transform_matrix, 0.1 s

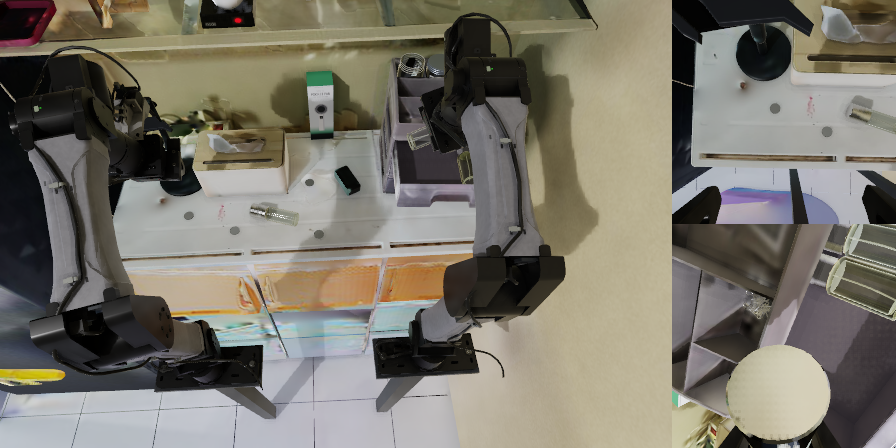R 329 -240 261, 52 -7 -85, -83 -29 -48, 33. L 273 269 250, 45 -1 -89, 3 -100 3, 92. Camera -178 -23 779, 52 -3 -85, -6 -100 0
right matrix: 0.217 -0.825 0.521 0.329 -0.953 -0.294 -0.069 -0.240 0.210 -0.482 -0.851 0.261; gripper: 0.033
left matrix: 0.895 0.027 0.446 0.273 0.036 -0.999 -0.011 0.269 0.445 0.026 -0.895 0.250; gripper: 0.092

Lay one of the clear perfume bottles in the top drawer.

right matrix: 0.158 -0.867 0.473 0.305 -0.987 -0.142 0.069 -0.260 0.007 -0.478 -0.878 0.259; gripper: 0.027
left matrix: 0.894 0.027 0.446 0.273 0.036 -0.999 -0.011 0.269 0.446 0.026 -0.895 0.250
